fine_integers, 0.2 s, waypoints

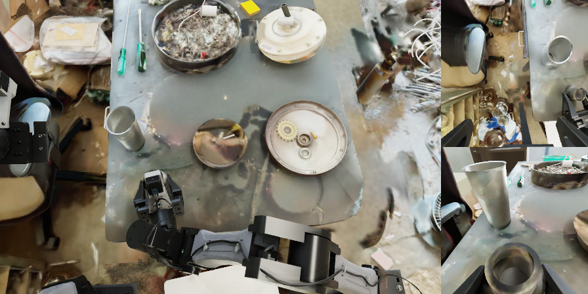R 264 155 63, 93 22 -28, 22 -97 -6, 61. L 281 356 296, 45 0 -89, -1 -100 -1, 92. Camera 6 10 885, 39 -2 -92, -5 -100 0
26417,15497,6251,-23740,-2064,-17600,6097,28144,35589,29595,-30503,241,-7263,9200

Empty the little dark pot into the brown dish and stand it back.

26412,14873,3104,-23797,-1997,-18564,2063,28141,35586,29603,-30504,242,-7267,9200
